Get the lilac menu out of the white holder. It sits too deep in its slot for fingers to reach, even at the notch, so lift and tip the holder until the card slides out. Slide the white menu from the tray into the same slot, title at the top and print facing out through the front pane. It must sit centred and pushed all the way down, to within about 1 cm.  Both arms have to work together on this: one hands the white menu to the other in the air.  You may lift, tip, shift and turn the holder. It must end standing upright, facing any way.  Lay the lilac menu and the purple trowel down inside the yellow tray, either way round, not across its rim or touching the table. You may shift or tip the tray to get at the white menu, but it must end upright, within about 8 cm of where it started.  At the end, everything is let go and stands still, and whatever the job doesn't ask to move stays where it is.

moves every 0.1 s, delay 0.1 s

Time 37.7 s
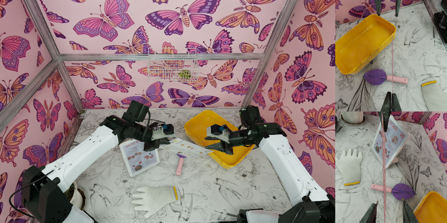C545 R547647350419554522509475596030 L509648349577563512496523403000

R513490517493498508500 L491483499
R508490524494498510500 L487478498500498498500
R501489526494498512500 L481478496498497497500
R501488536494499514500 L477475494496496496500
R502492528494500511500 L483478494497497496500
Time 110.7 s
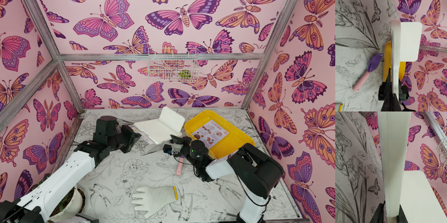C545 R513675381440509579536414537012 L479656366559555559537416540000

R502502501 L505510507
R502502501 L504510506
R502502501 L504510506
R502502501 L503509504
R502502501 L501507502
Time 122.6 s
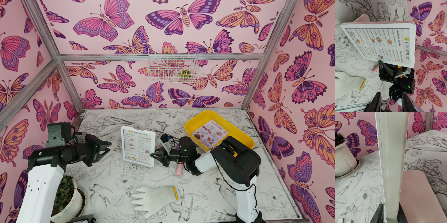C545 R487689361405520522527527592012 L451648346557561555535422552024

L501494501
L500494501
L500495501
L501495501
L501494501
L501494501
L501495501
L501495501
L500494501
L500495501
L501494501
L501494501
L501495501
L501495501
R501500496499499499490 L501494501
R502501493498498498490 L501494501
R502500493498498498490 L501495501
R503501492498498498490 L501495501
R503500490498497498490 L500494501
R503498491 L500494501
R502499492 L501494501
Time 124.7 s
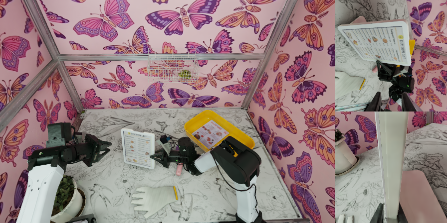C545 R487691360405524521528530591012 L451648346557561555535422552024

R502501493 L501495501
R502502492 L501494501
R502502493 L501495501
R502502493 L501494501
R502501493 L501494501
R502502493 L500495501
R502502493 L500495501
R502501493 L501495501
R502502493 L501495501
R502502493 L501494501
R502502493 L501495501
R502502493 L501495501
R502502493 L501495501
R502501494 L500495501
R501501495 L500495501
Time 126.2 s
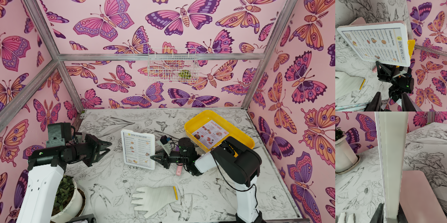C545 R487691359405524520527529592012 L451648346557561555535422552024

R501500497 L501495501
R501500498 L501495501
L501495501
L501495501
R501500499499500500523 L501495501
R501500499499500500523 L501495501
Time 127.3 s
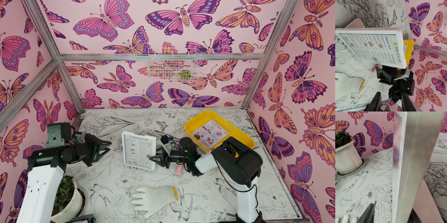C545 R487687358403518518522525594034 L451648346557560556535421550024

R510513499494502495500 L500498500
R517509498493503494500 L501498500
R528502496493503494500 L501498500
R535498495492503493500 L501498500
R536504497488507490500 L501498500
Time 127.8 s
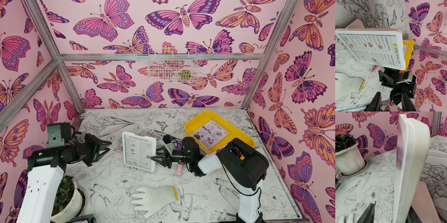C545 R490682356403516518521524595034 L451647346557560556535421550024

R532514497483510486500 L501498500
R526529498477513481500 L501498500
R524540501473517478500 L501498500
R523546504470520476500 L501498500
R523546504469522476500
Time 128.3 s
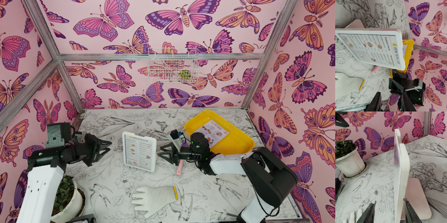C545 R498674356406524525531528591034 L451647346557560556535421550024

R523542505470522476500
R522537503472522477500
R523535502473522477505
R525536500473522477505
R526536499473522476500
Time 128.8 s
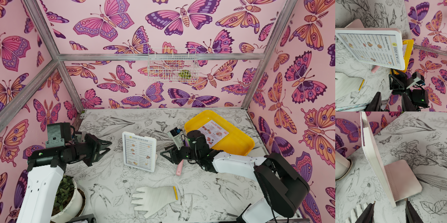C545 R503679358418546535554540574038 L451647346558560556535421550024

R528535498473522476500
R529534497473522476500
R530533495473522476500
R531534493473522476500
R532537492473522475500
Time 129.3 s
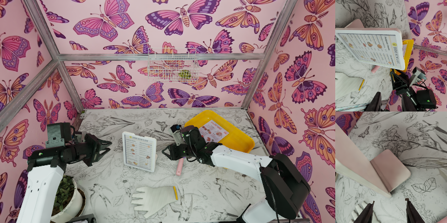C545 R506680359434565538573543553039 L451647346558560556535421550024

R534540490472522474500
R535541489472522473500
R536539488472521473505
R536536487473521473505
R537534486473521473500
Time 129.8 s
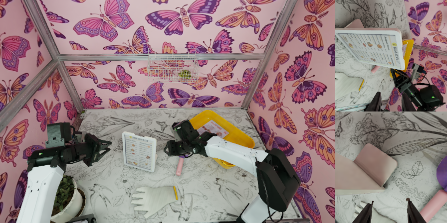C545 R510682361453582533588539527042 L451647346558560556535421550024

R538533484473521472500
R539531482473520472500
R540530481473520472500
R541529480473520472500
R542527480473520471500
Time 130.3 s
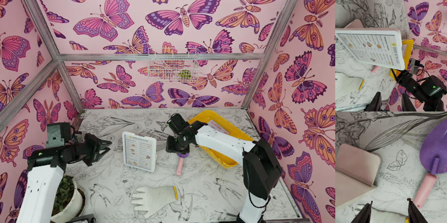C545 R513685361473594522596528501043 L451647346557560556535420550024

R542529480475518473500
R541530479478515475500
R540529478481512477500
R537526481485509480500
R533523485488507482500
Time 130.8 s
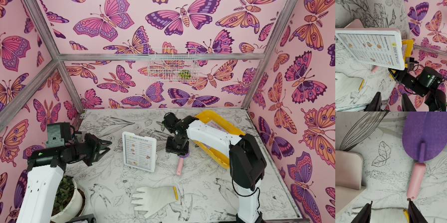C545 R516691359488599508598513483043 L451647346557560556535420550024

R531523486490505484500
R530525486490504484500
R530527486490503484500
R530527486490503484500
R530525486490503484500
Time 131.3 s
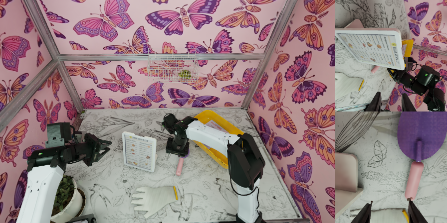C545 R517692359489599507598512481043 L451647346557560556535420550024

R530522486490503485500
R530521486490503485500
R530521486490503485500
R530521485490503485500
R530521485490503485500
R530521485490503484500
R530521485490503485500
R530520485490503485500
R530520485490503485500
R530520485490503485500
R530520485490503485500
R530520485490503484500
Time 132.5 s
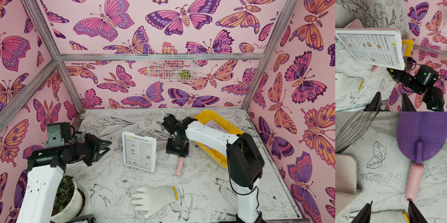C545 R517693360489599507597512481043 L451647346557560556535420550024

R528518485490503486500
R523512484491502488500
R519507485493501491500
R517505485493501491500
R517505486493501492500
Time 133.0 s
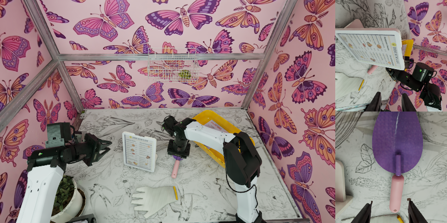C545 R520697359495600505598506479043 L451647346557560556535420550024

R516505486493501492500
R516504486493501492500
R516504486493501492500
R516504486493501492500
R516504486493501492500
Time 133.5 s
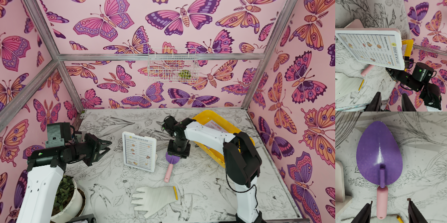C545 R520697359495600505598506479043 L451647346557560556535420550024

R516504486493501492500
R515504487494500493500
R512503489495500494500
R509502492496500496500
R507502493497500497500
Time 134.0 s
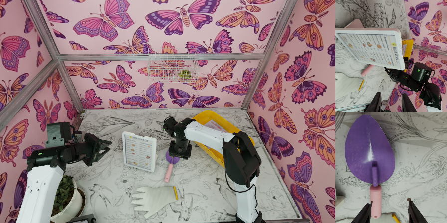C545 R523698357500600502598501478043 L451647346557560556535420550024

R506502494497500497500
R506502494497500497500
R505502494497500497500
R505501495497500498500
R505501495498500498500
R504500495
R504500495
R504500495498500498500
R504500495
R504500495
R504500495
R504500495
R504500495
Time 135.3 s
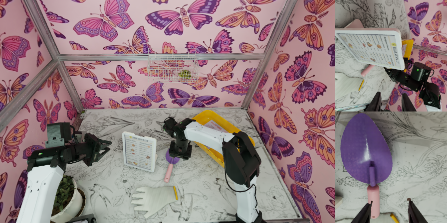C545 R523698357501600501598499478043 L451647346557560556535420550024

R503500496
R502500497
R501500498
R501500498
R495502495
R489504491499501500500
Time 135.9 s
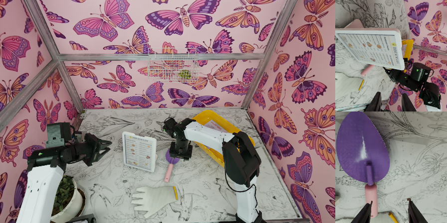C545 R524698356502600500598498478043 L451647346557560556535420550024

R480506485499502500500
R472509481499503500500
R467511479
R467512481501504501500
R473512489502504502500
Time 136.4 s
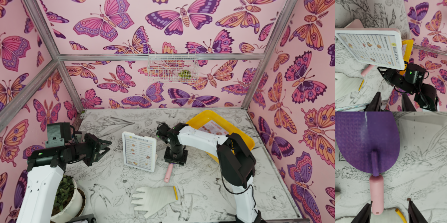C545 R517701349504600497597495476043 L451647346557560556535420550024

R479514493502503502500
R487519495
R491522496
R494518496
R493514498
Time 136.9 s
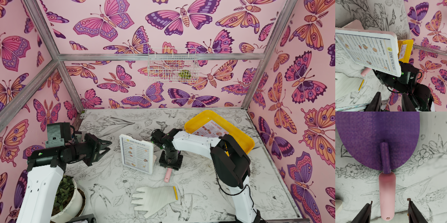C545 R513706348503600498596496472043 L451647346557560556535420550024

R493511499
R493512498
R494511498
R494511498
R493511498
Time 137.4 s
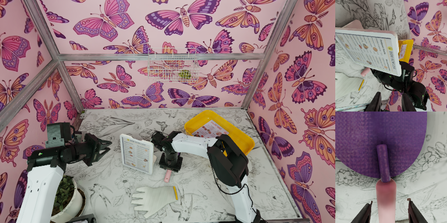C545 R513710348503600498596496472043 L451647346557560556535420550024

R494512498
R494510498
R494507498501499501460
R494504498501499501460
R494503498501499501477
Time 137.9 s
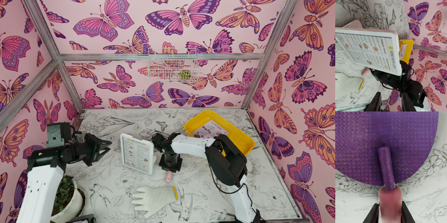C545 R513713348503600498596497471024 L451647346557560556535420550025

R494503497501499501477
R495503497500498501477
R495503497
R495503497
R495503497
R495503497
R495503497
R495503497
R495503497
R495503497
R496503498
R496503498
R496503498
R497503499
R497503499
R497503499
R498503499
R498503499
R498503499
R498503499
R498503499
R499503499
R499503499
R500502499
R500502499
R500502499
R500502499
R500502499
R503499502
R505496506
R507493509
R509490513
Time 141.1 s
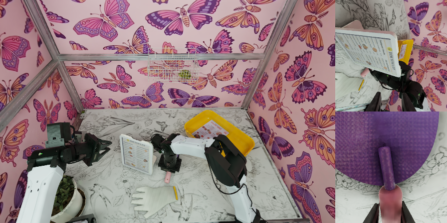C545 R512713347502600499596497473023 L451647346557560556535420550025

R511487515
R513484517
R515480517
R514476515
R514466513
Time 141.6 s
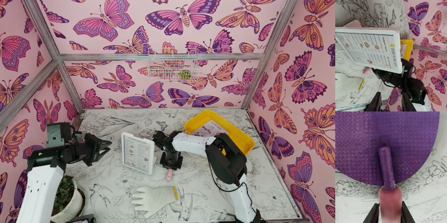C545 R514712351502600498597497474023 L451647346557560556535420550025

R515457512
R518444511
R521433510
R531430512503497501490
R540432512503493501490
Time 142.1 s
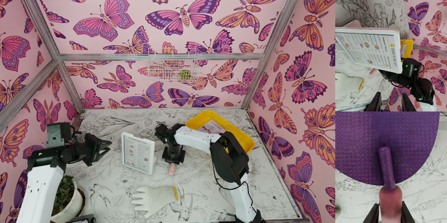C545 R517704354504600497597496475023 L451647346557560556535420550025

R550448513502488501490
R554462514502485500490
R553472514502483500490
R553477511501481500490
R552477512502479501490
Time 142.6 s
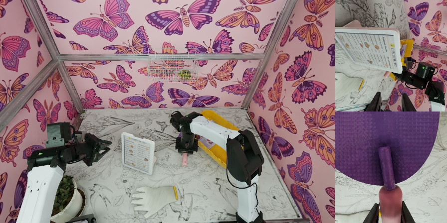C545 R533694361503600497599497488023 L451647346557560556535420550025

R552476513503479501490
R551475513503479502490
R550475513504478502490
R549476512504478501490
R535477506504484501490
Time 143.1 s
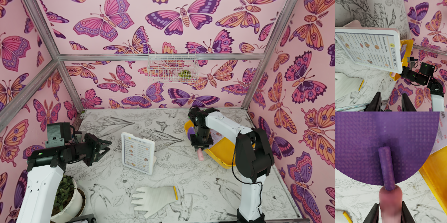C545 R552694368503600496599497511023 L451647346557560556535420550025

R535477507504484501490
R539477509504483501490
R546476512504481501490
R552476514504481501490
R551476515504480501490
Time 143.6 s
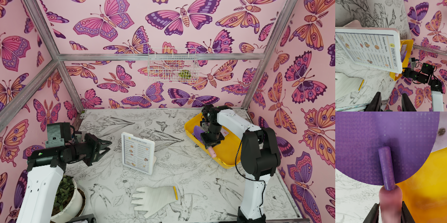C545 R568694373503600497595498532023 L451647346557560556535420550025

R548477515504479501490
R547480514503478500490
R548485512501478500490
R545486511500479500490
R538499509500483499490
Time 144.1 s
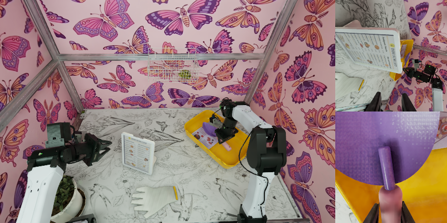C545 R586692381502600500585498553023 L451647346558560556535420550025

R529510508501485499490
R519509504501489500490
R512513504502494500490
R509513504502497500490
R507513504
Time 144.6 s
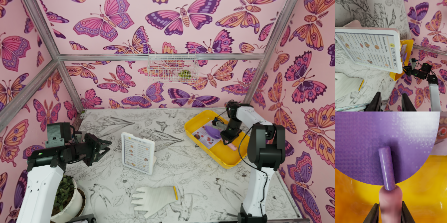C545 R591700383502600499577499564023 L451647346557560556535420550025

R506511504
R506507504503501500490
R506503504503502500490
R506500503503502500490
R506499502503502500490
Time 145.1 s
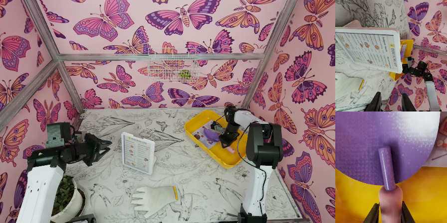C545 R591708383502600499576499565023 L451647346558560556535420550025

R506496501
R506496501
R506497500
R506500499
R506499498
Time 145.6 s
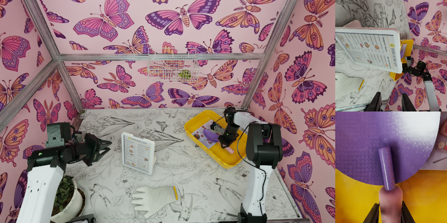C545 R591710385502600501576498565023 L451647346558560556535420550025

R507498497
R507497496
R507497495
R507497495
R507497495
R508497495
R508497495
R507497495
R506497495
R506497495
R506497495
R506497495
R506497495498501499522
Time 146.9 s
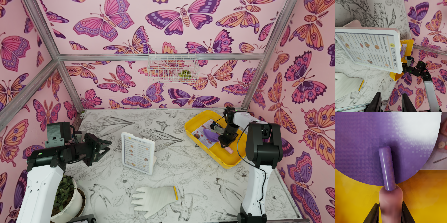C545 R591710385501600502576498565023 L451647346558560556535420550025

R506497495498501499522
R506497496498501499519
R504496497
R502495498
R502494498
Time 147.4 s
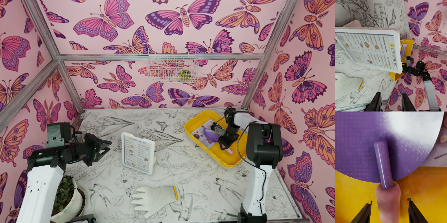C545 R592711384503600501576497565044 L451647346558560556535420550025

R502485499
R502477499
R504462497
R506449499
R509441495503501500500
R512435490504501500500
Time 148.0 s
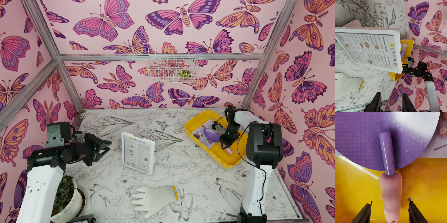C545 R593706383502600497577500564044 L451647346558560556535420550025

R511439488504500500500
R510446489504499500500
R506461492503499500500
R503472495
R502477498503499500500
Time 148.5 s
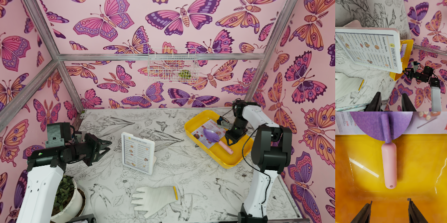C545 R596694379502600498577500563044 L451647346558560556535420550025

R502477501504499500500
R502477502505500500500
R502477503505500500500
R502477503505500500500
R502477503505500500500
R502477504505500500500
R502477504505500500500
R502477504505500500500
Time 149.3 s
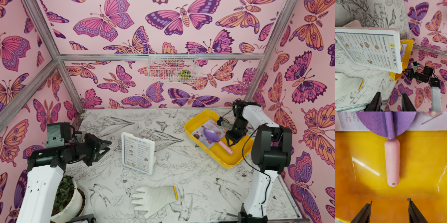C545 R596693378502600496577501564044 L451647346558560556535420550025

R502478503505500500500
R502479503505500500500
R502479503505500500500
R502479503505500500500
R502479503505500500500
R502479503505500500500
R502480503505500500500
R501484502504500500500
R500492501
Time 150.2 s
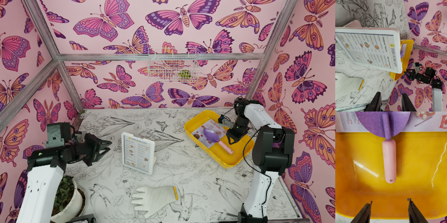C545 R597689379503600500577498564044 L451647346558560556535420550025

R499498500
hold
hold
hold
hold
hold
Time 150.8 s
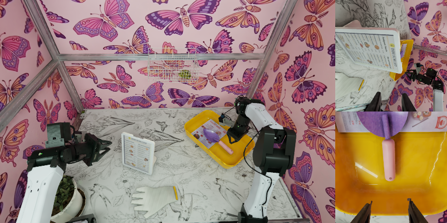C545 R597688379503600501577497564044 L451647346558560556535420550025

hold
hold
hold
hold
hold
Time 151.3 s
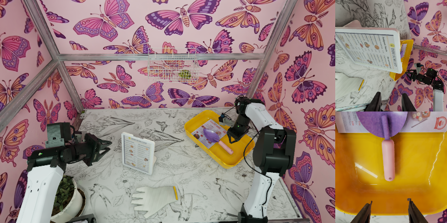C545 R597687379503600501577497564044 L451647346558560556535420550025

hold
hold
hold
hold
hold
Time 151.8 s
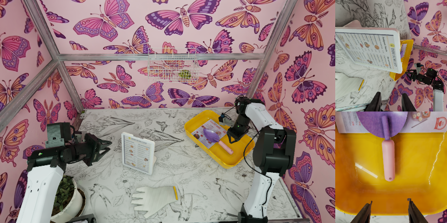C545 R597687379503600501577497564044 L451647346558560556535420550025

hold
hold
hold
hold
hold
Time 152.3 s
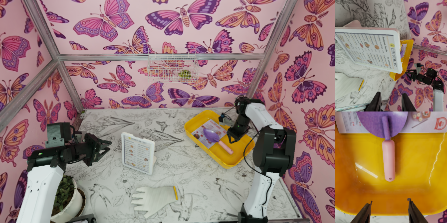C545 R597687379502600501577497564044 L451647346558560556535420550025

done
